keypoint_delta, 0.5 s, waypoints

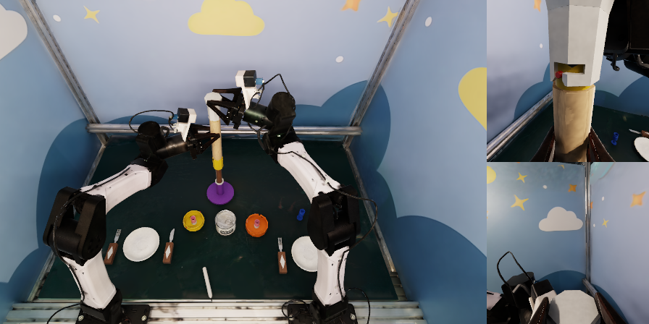R -69 425 574, -94 -25 22, 23 1 97, 45. L -78 551 571, 93 -9 36, 35 -3 -93, 31. Camera 885, 2 77 64, 100 -2 0

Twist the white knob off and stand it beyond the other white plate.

R500500519504496491489503472 L500504501489504531511503473
